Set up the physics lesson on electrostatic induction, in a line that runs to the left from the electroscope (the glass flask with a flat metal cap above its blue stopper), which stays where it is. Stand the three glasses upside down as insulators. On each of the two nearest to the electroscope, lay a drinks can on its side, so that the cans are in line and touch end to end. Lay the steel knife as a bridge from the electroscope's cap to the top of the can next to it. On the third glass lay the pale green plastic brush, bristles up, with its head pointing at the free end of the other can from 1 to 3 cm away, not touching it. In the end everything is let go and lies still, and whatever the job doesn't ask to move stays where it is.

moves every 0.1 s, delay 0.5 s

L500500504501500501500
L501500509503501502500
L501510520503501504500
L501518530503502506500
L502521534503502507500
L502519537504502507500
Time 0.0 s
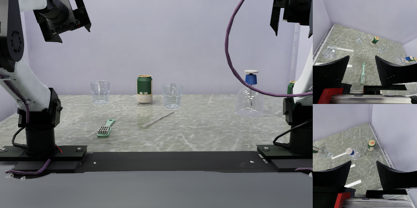C513 R605501498526545585594508468086 L438501496504520598595468503087

L502514538506502508500
L502511539507502508500
L501501530509502507500
L501503530509502507500
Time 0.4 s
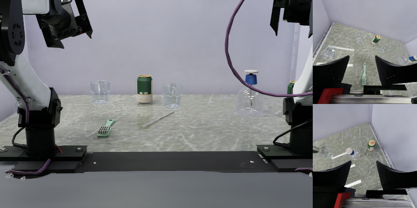C513 R605501498526545585594508468086 L439509502505525597596471503087

L501505531509502507500
L502512536507502507500
L502509529506501506500
L502508528507501506500
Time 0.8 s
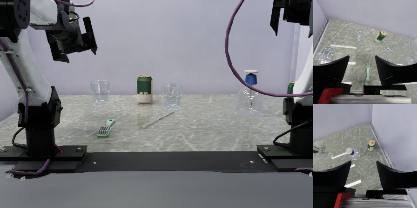C513 R605501498526545585594508468086 L439519511506529595597476502087

L502506530509501507500
L502512536508502507500
L501510529506501506500
L501508529507501506500
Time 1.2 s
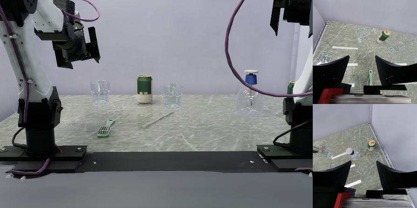C513 R605501498526545585594508468086 L440528521506531595598482499087

L502501532510502506500
L503505539510502507500
L503501533509502506500
L503496534510502506500
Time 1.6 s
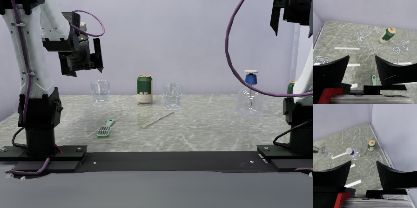C513 R605501498526545585594508468086 L440538528506532594599487498087

L503490533511502505500
L502493535511502505500
L502497530508501505500
L502495525508501504500
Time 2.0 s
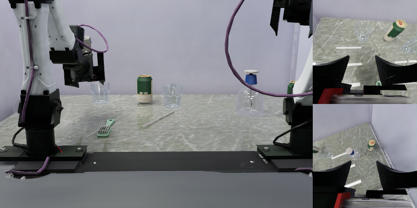C513 R605501498526545585594508468086 L441548535507535594600492496087

L503491522508501504500
L502488520508501503500
L502490517507501502500
L501490515506500502500
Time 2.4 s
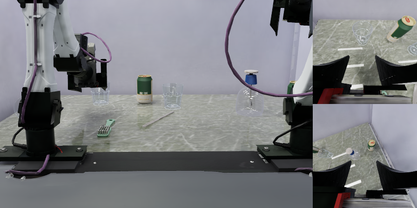C513 R605501498526545585594508468086 L441553541507533594600497494087

L501491514506500502500
L502491514506500502500
L502491514506500502500
L502489513506500501500
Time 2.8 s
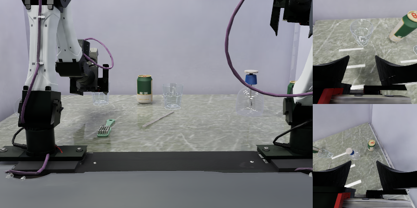C513 R605501498526545585594508468086 L441556544507533594600499493087

L501486512506500501500
L501484511506500501500
L501483511506500501500
L501484511506500501500
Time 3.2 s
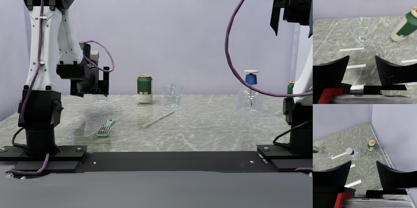C513 R605501498526545585594508468086 L441558545507533594600500493087

L501484510506500501500
L501486509505500500500
L500491505504500500500
L500496502
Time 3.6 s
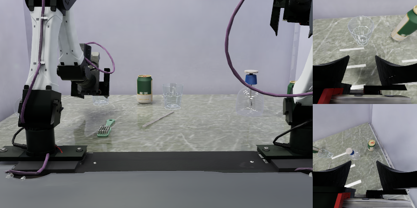C513 R605501498526545585594508468086 L442558546507533594600501492087

hold
hold
L500503499
L500503499
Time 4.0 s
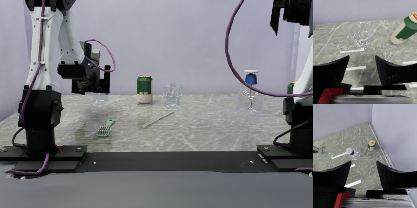C513 R605501498526545585594508468086 L442555549507529595600502492087

L500503499
L500503499
L500502499
L500502499
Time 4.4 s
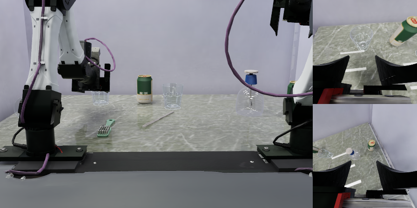C513 R605501498526545585594508468086 L442554549507528596600502492087

L500502499
L500502499
L500503505
L500504511
L500507526
L501506538
L500504531
L501506529
L501508528
L502507532
L502509528
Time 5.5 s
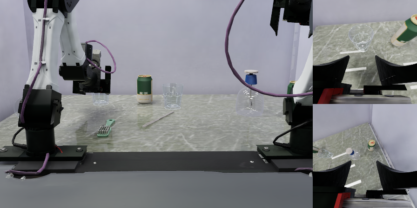C513 R605501498526545585594508468086 L442556555507527596600502492087

L501508516
L500506509
L500502505
L500501503
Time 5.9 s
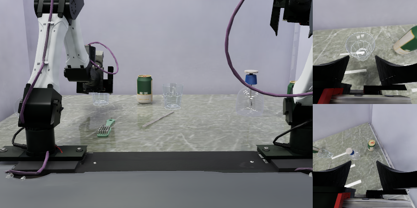C513 R605501498526545585594508468086 L443558565507526596600502492087

hold
hold
hold
hold
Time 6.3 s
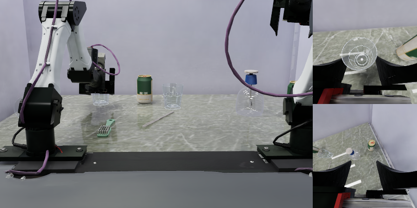C513 R605501498526545585594508468086 L443560569507527596600502492087

L500501501499501500475
L500500500500500500475
L501500500500501500482
L500501500500501500486
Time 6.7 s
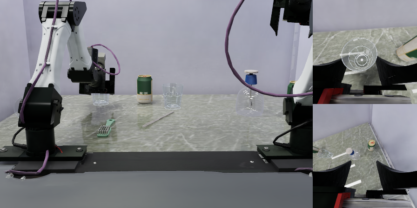C513 R605501498526545585594508468086 L443560570507527596600502492087

L500501500500500500486
L500500500500500500486
hold
hold
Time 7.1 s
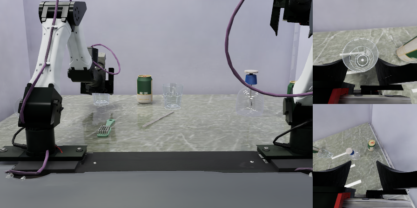C513 R605501498526545585594508468086 L443560570507528596600502492078

L500488501502500500490
L500475503503500500490
L502466501502501498490
L504457499500501497490
L512452492496502492490
L518448488494503487490
L528448482491504482490
L533454477488504478490
L539463471484504477490
L543468467482504476490
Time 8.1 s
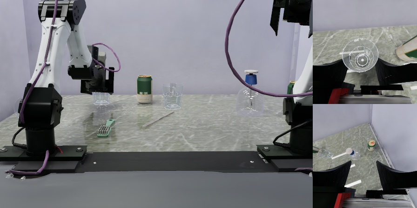C513 R605501498526545585594508468086 L444559569508533594600501491078

L534474474486503481490
L534473473487503482490
L534471473487502481490
L529471477490502484490
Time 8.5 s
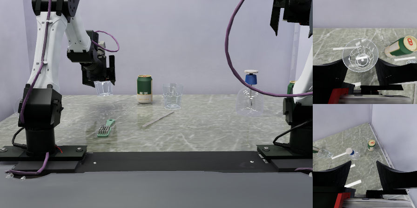C513 R605501498526545585594508468086 L449549564516542589598485490078

R494498500502498501500 L532466476490502482490
R488497500505497502500 L537463474489503481490
R488496500505497502500 L531466478491502483490
R478503503506494505500 L533465477490503483490
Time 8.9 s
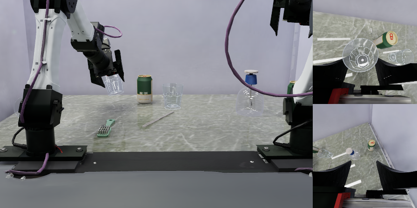C513 R605501498526545585594508468086 L459549557526554580594469491078

R470508507507491508500 L534465476489503482490
R468512509507491508500 L531466478490502484490
R464512511508490510500 L533465477490502483490
R461508512510489511500 L533466475489503483490
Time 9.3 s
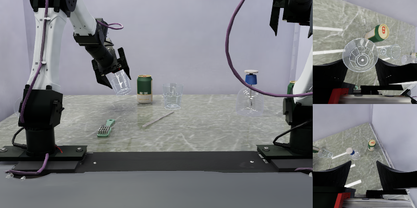C513 R604501498524545586595508469086 L467547551534560572590457494078

R459507513510489512500 L533465475489503483490
R457508513510488512500 L534463475489503483490
R456507513511488513500 L535463474488503483490
R457506513511488513500 L534464473487503483490
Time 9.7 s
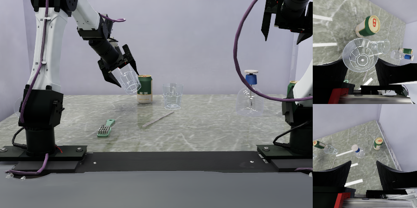C513 R596506499515545588596513477086 L475544546543564564584446498078

R456505512511488514500 L534465473486502483490
R456502512512488514500 L534466473485502483490
R456502512512488514500 L533469474485502484490
R454504512511488514500 L536471474484503484490
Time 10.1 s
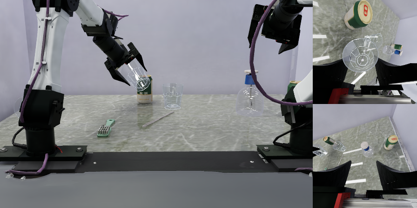C513 R582514502498542591597524491086 L484540540553566553576435504078

R453504512511488515500 L538473475483503484490
R455502511511488514500 L537477477482502485490
R455501509511488515500 L541484479479502485490
R455498509511488515500 L545489480477502485490
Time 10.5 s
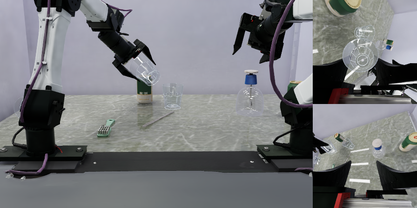C513 R569520504483536592594534504086 L493534534562565544567427512078

R461495507511489514500 L540492483479502487490
R466494506510490513500 L540495485480502488490
R473491505510492512500 L536497488482501490490
R476490505509493511500 L533497492484501491490
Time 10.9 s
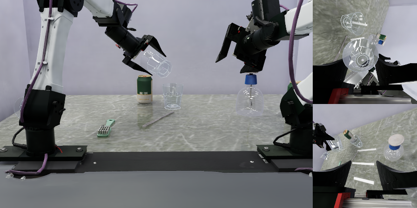C513 R557527506469530590589543516086 L504529530571562534559422520078

R479492503508493509500 L528498493486501492490
R483492502507494508500 L523495493489501492490
R486492500506495506500 L518494494491501493490
R489493499504496505500 L515493495493501494490
